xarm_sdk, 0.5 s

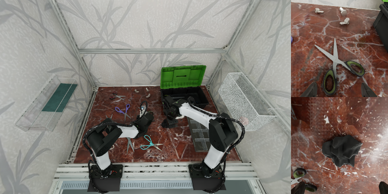R 307 -103 87, 15 10 -98, -96 -23 -17, 93. L 362 68 85, 87 -6 -49, -1 -99 11, 55. Camera -111 52 879, 63 1 -77, 0 -100 -1
right.set_servo_cartesian([306.9, -103.4, 87.1, -170.2, 3.4, -75.7])
right.set_gripper_position(850)
left.set_servo_cartesian([362.3, 68.2, 84.8, 167.6, -60.2, 10.3])
left.set_gripper_position(507)

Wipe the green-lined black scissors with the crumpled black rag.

right.set_servo_cartesian([321.8, -104.7, 29.1, -178.1, 0.2, -75.0])
left.set_servo_cartesian([386.9, 75.7, 30.7, 178.3, -56.1, 1.5])
left.set_gripper_position(502)
